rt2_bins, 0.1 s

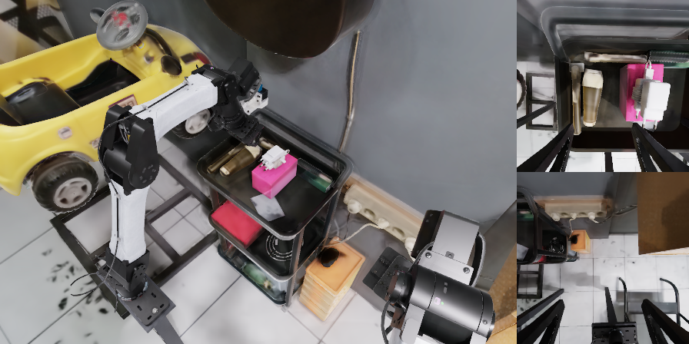R 278 -221 300, 47 -2 -88, -3 -100 1, 95. L 448 317 154, 33 0 -94, 3 -100 0, 72. Camera -34 -174 862, 46 42 -78, 67 -74 0

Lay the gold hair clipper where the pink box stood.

0 128 128 128 128 128 128 0 129 132 112 128 131 127 60
